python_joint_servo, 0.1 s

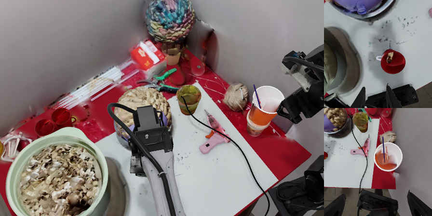R joints 23 55 83 -89 3 5, 162 -171 301, 47 15 -87, 30 -95 0, 91. L joints -9 60 54 -74 0 16, 177 204 156, 18 -2 -98, -41 -91 -6, 28. Camera -227 327 1138, 49 -19 -85, -36 -93 0
right.servo_j([0.396, 0.953, 1.445, -1.558, 0.054, 0.084])
right.gripper.move(0.091)
left.servo_j([-0.165, 1.040, 0.944, -1.300, -0.007, 0.271])
left.gripper.move(0.028)

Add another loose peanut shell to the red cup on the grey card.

right.gripper.move(0.092)
left.servo_j([0.062, 1.111, 1.016, -1.302, 0.003, 0.368])
left.gripper.move(0.029)
